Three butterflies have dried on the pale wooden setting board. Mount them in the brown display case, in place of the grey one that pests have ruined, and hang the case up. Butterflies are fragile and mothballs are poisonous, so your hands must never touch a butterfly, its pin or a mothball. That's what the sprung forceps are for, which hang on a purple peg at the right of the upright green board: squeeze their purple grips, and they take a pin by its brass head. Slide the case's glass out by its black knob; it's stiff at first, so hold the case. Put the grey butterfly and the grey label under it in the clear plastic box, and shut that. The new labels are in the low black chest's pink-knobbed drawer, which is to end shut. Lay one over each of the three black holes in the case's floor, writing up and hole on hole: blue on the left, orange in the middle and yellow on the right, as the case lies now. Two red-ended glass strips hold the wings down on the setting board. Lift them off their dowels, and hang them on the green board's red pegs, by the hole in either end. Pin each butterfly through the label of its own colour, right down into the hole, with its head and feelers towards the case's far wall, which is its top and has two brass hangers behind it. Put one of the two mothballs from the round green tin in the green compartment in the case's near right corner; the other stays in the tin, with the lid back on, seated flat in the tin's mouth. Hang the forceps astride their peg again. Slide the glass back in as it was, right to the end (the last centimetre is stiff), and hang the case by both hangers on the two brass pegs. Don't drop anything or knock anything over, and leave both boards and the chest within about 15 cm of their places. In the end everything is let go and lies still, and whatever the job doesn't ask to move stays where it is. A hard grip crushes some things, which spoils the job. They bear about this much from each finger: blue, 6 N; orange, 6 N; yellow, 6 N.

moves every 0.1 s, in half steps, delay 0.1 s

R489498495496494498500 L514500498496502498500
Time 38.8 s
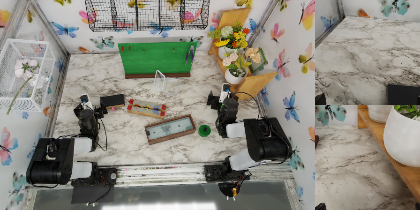C563 R580706371515532594599493487095 L415704358475528593597502526094

R479496492496488496500 L529502496492502494500
R462492483490478493500 L549500491485504490500
R447488476486468488500 L557494488482502487500
R432492470480458486500 L561494486478500487500
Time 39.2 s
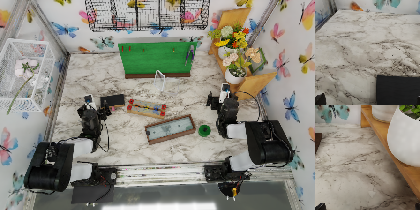C563 R577704370510534594599491493095 L423704357481534592598501520094

R427500468473454482500 L560504479471498486500
R423508466470450480500 L560514470464498487460
R422504468470448480500 L559514462461496485460
R424502464470448483500 L560510456460496487464
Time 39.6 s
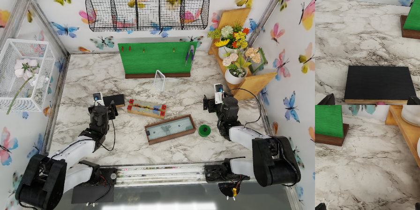C563 R567702366492543590597484516095 L436703354489547587599496514055

R426502461470448485500 L561506450458496486484
R445504468475462487500 L534506459469494491491
R448504465477464488500 L533504456469492491500
R449502463479464489500 L540502451467492490500
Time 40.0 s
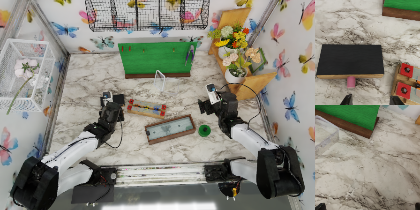C563 R559702362478554581591481537095 L446704348495562578599492513040

R452496467482464491500 L546492458471494490500
R454488468484464492500 L552490454469494491500
R454488466484464492500 L548500448465494494500
R453488465484462492500 L555500443463494493500
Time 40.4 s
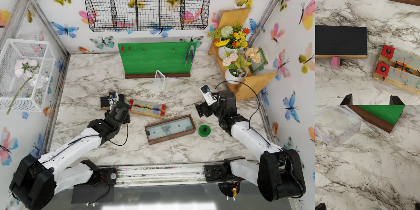C563 R552702358468563570582482554095 L458701342500574568599488512040

R454488463484462492500 L560496438463494493500
R456490462484462492500 L558496437462492492500
R457492461484462492500 L556494437461490494500
R465496467487470494500 L537498449468490497500
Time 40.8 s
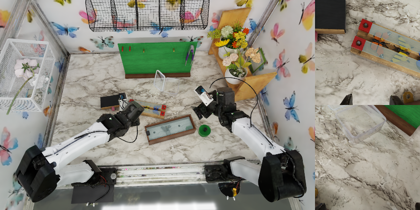C563 R547700354460569561572482567095 L471699334505584555598486513040

R466500465487470494500 L536500446469488500500
R465504462486468493500 L540502442468488502500
R462500461484464492500 L552498437465488503500
R470496471489472495500 L536498451474490503500
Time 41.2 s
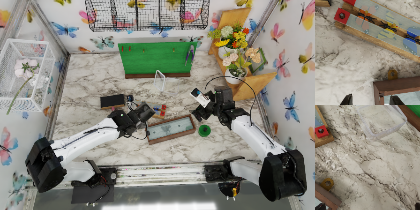C563 R543700350455573551562484577095 L481699327505590543598487517040

R465498462487464494500 L528508449470488510500
R461502453484458492500 L529518443468488515500
R453502447480448490500 L528522449470488519500
R451502442480444490500 L518522455475490519500
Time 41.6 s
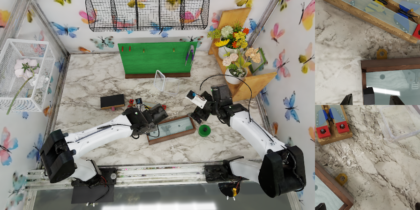C563 R538700346451578538546486588095 L489701320500595530598493520040

R454506439480442490500 L495512470483490516500
R457510434480442490500 L486502484490492511500
R459512435480440490500 L483498489494494508500
R459514435482440491500 L484496492496496507500
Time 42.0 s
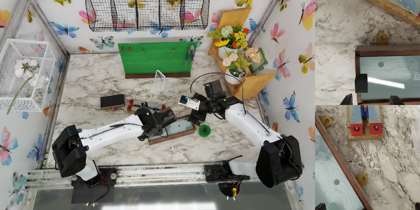C563 R532702341448583521524490597095 L489703318497597526597497523040

R464514437484442492500 L487496494496496507500
R470512440485448495500 L487496496497496505500
R477510448487456496500 L490496497499498506500
R479506456488462496500 L492498498
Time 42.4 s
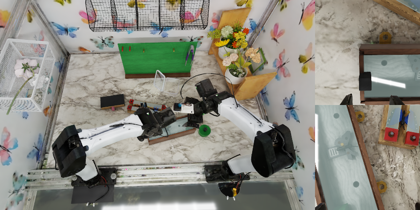C563 R527705335449586505499494600095 L488703317495597525597499524040

R481504462489468499500 L496498500
R483504462489470499500
R484504465489472499500
R488500470489478499500
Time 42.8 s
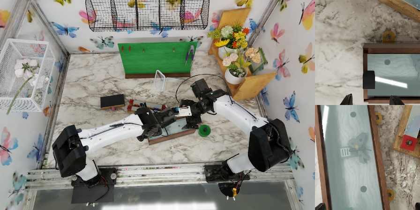C563 R525707333451587496485495599095 L487702317493597524597501524040

R488500470491480500500
R488500470491480500500
R489498472490484502500
R492498476488488501500
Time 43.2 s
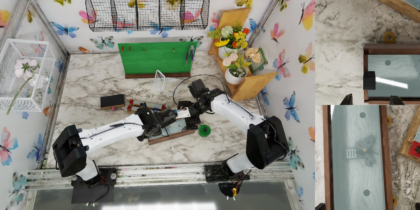C563 R524708332452588494478495597095 L487702317493597524597501524040

R496494478490492502500
R496492478490494502500
R496492478490494502500
R496492478490494502500
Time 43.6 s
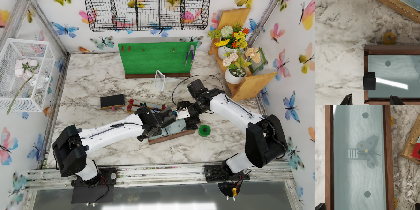C563 R524707331452588492476496597095 L487702317493597525597501524040

R496494480490496502500
R498498486493496501500
R500500491
hold
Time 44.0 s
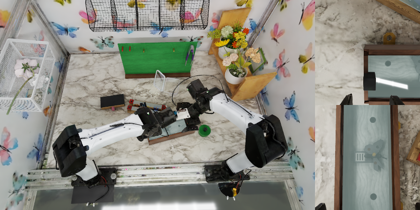C563 R523707329452587488475500597095 L487702317493597525597501524040

hold
hold
hold
R498514504 L501512503499498497500
R497526505 L502522505
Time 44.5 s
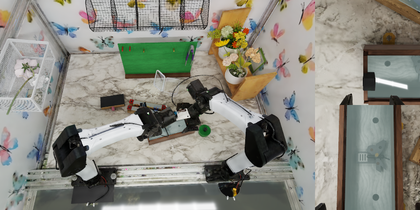C563 R523707329452587487474500597095 L488702318494597525597500524040

R497542505 L500532504
R499552502 L495540502
R501548498 L490536497496496503500
R500542500 L492530498
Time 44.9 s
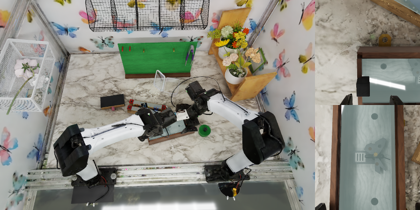C563 R523713329453587486474501597095 L489706318494596526597499524040

R501534503 L492526498
R502534501 L490528497
R503532499 L488528496
R503530499 L487526496
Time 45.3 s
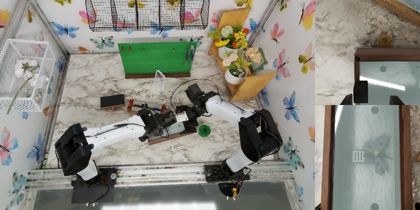C563 R523716329452587487474500597095 L489708319495596526597498525040

R503530499 L487526496
R504530497 L487526496
R504528497 L487524496
R504520497 L488520496
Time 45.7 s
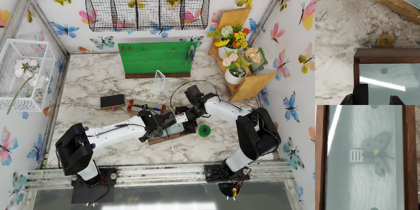C563 R523719330452587487474500597095 L489710319495596526597498525040

R504516497 L487516496
R504512496 L487516496
R504512496 L487514494
R504512496 L485514495
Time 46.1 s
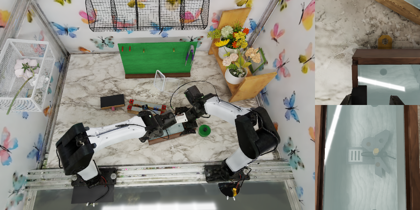C563 R523720330452587487474500597095 L489710319495596526597498525040

R504512496 L487512494
R504510497 L491508496
R503504499 L497504496
hold
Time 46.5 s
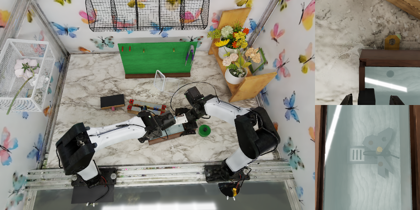C563 R523721329452587488474499597095 L488711318493597525597500526040

hold
hold
R503502499501502498480 L501500498500502500478
R503502499501500498480 L501500498500502500478
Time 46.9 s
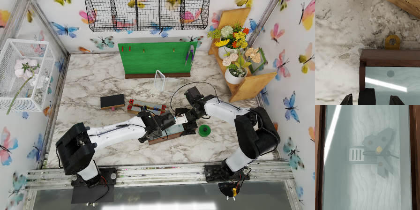C563 R523721329452587487474500597085 L487712318493597525597500526025

R502504501503500499489 L500500500500502500489
R501506503503500499492 L504498500
R501506503503500499492 L490500497498500504500
R501504503503502499492 L475502492497500510500
R502506501 L456504485494500517500
R502506501 L439504478492498525500
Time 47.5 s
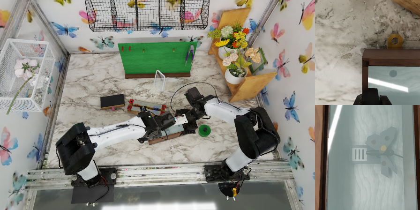C563 R523721329452587487474500597084 L486712317491597524597502526019

R502506501 L435502478492500525500
R502506501 L425502476490500529500
R502506501 L417502474491500527500
R502506501 L411502471492500525500
